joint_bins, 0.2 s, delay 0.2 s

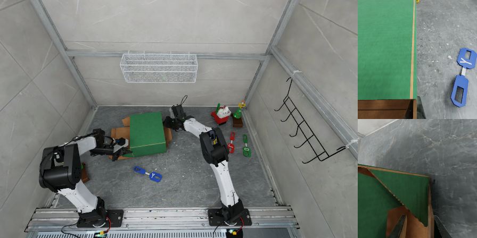R joints 26 136 107 -16 -20 35, 523 23 61, 43 60 -67, 16 -78 -60, 31. L joints 10 100 54 -42 60 91, 307 208 83, 16 -86 -49, -99 -16 -5, 2. Camera -124 -42 876, 65 -2 -76, -1 -100 2

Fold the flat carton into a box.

128 129 134 121 128 127 65 128 133 134 121 128 128 0
